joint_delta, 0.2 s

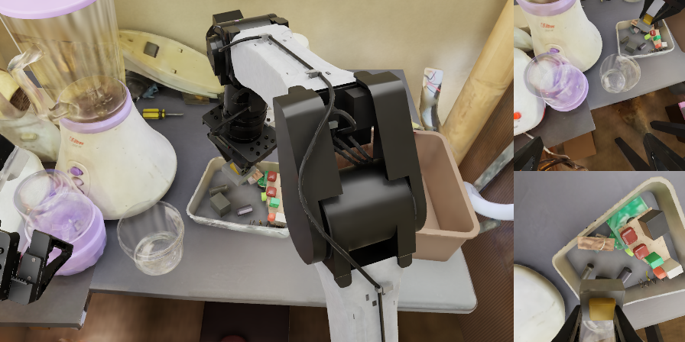R joints 17 118 99 -63 -4 63, 406 -1 102, 11 12 -99, -71 -68 -16, 31. L joints 50 63 60 -72 38 65, 208 227 215, 60 -24 -76, -36 -93 2, 94. Camera -57 -20 665, 62 -2 -78, -3 -100 0

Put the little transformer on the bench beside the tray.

R531414460429521482495 L500500500500500500501
